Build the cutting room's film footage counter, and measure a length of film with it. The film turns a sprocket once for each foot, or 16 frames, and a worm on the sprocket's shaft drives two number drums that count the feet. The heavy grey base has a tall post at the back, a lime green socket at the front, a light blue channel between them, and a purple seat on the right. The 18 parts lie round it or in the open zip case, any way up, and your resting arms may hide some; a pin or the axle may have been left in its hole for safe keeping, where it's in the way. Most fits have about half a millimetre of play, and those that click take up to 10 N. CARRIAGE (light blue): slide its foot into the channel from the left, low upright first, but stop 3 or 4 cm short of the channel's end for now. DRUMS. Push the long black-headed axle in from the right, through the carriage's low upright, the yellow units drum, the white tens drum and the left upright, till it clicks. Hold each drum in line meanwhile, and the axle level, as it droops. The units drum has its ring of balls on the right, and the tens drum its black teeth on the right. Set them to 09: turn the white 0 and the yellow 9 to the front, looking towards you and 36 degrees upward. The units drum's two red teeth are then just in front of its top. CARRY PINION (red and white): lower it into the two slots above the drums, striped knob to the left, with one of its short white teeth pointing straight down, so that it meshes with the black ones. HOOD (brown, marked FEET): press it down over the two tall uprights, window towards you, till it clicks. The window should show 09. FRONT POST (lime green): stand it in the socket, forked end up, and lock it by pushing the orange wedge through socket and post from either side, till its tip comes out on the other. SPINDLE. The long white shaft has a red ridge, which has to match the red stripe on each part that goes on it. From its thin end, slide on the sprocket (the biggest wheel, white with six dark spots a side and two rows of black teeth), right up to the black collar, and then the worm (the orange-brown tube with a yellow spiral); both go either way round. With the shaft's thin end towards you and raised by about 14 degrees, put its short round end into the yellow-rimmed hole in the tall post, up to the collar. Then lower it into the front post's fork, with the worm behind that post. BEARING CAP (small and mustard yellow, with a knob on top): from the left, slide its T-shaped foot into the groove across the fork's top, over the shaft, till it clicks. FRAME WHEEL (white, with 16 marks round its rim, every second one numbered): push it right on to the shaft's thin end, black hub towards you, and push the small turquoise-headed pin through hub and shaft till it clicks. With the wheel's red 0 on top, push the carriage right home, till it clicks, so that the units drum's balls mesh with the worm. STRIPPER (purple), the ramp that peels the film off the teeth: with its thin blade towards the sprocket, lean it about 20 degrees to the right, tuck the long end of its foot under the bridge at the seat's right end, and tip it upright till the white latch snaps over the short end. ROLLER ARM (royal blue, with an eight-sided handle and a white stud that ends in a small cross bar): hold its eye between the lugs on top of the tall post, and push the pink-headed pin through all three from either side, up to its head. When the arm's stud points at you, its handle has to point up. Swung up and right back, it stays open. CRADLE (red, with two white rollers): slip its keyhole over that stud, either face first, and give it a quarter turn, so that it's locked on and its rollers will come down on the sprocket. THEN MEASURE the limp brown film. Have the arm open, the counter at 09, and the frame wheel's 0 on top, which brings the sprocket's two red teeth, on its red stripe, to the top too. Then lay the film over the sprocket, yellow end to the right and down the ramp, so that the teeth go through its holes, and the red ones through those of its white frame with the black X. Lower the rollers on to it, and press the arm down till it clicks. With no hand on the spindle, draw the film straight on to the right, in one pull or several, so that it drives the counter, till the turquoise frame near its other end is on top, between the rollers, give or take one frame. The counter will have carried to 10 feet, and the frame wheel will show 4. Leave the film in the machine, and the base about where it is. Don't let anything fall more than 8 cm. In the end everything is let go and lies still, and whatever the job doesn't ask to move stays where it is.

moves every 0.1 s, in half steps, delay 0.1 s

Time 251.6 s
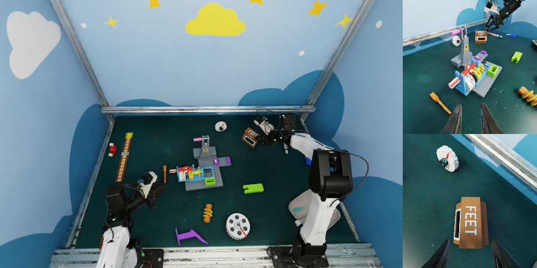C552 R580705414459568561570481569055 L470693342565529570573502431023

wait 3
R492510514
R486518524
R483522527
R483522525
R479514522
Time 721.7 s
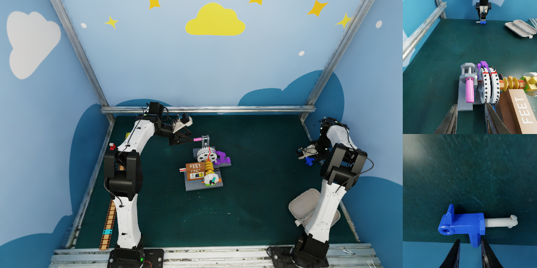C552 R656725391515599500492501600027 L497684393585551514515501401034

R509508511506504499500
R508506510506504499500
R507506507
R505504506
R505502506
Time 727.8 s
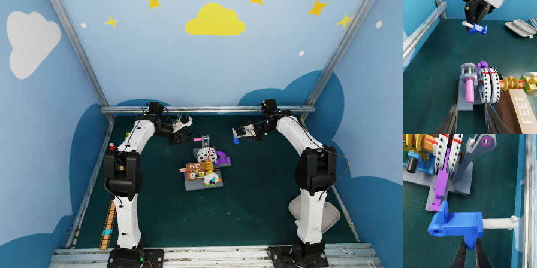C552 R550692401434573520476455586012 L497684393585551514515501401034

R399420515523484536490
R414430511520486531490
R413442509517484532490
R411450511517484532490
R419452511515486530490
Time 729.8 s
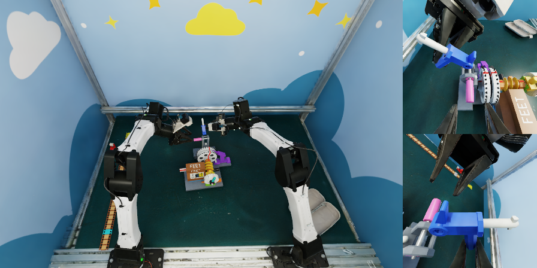C552 R510682408405530512487429570012 L497684393585551514515501401034

R486464495517484524490
R495474494517484522490
R501480491515484520490
R509486494515488518490
R517490500513490516490
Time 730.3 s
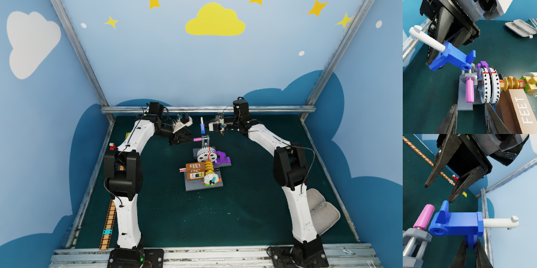C552 R508682408402520507489425565012 L497684393585551514515501401034

R516486502511494512490
R511488498510494510490
R505492493509494509490
R500496490507494507490
R501500491505494506490
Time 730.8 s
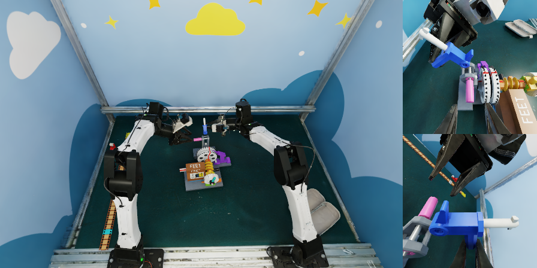C552 R510684409402518507491424565012 L497684393585551514515501401034

R500502493505494506490
R500500493507494505490
R500496493507494505490
R501490491507494505490
R501486491507494505490
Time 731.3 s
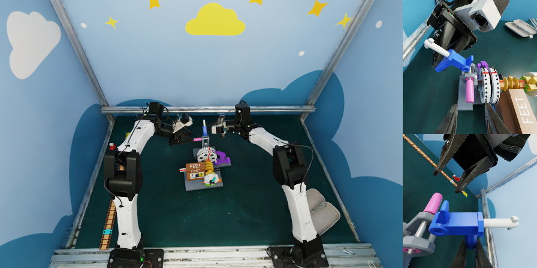C552 R510686409402518507491425565012 L497684393585551514515501401034

R501486491508494506490
R501486491508494506490
R501486491508494506490
R502484494507496505490
R501482496507498505490
R501484498
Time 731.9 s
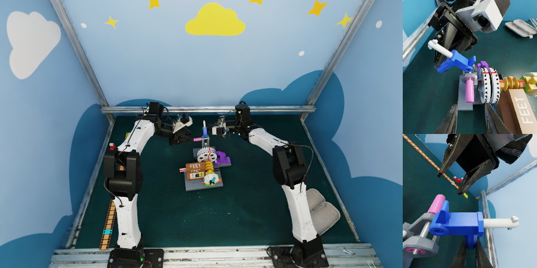C552 R510686408401516505491424564012 L497684393585551514515501401034

R503486500
R502484501
R502486501
R500488500
R500488500
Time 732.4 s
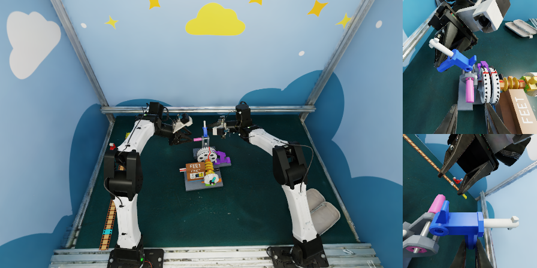C552 R510686408401515505491423563012 L497684393585551514515501401034

R500488500
R500488500
R500488500
R500488500
R500490500
R500492500
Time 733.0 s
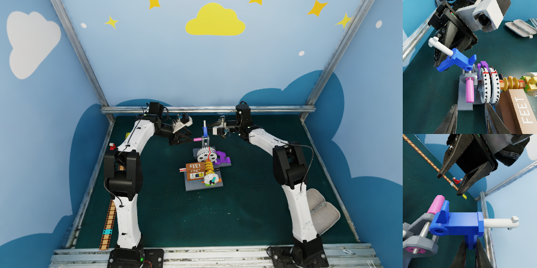C552 R510685408401515505491423563012 L497684393585551514515501401034

hold
hold
hold
hold
L508504506503500500500
L519508511506500499500
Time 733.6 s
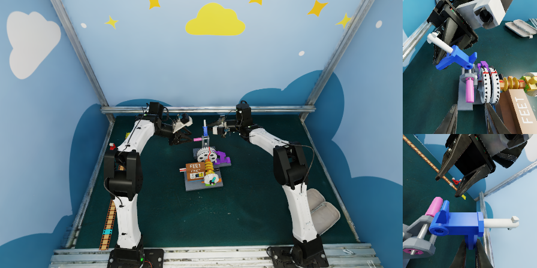C552 R510684408401515505492423563012 L497684393585551514515502401034

L524514512
L529520508
L530522506
L527520507
L524520507
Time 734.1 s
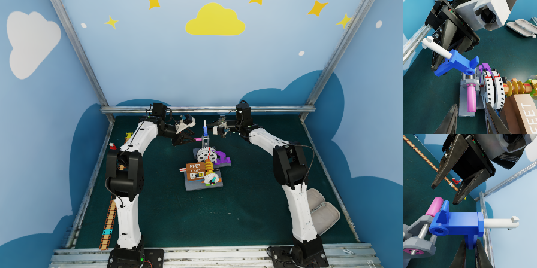C552 R510685408401515505492423563012 L501686394585550515515504401034

L517518507
L517522504
L518524503
L519526501
L517520500497500500500
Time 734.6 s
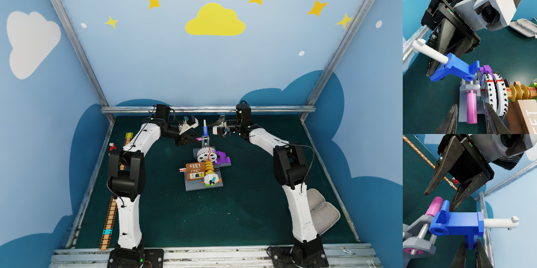C552 R510685408401515505492423563012 L504687394585550515515504401034

L510516502
L507514505
L505514503
L505514503
L505514503
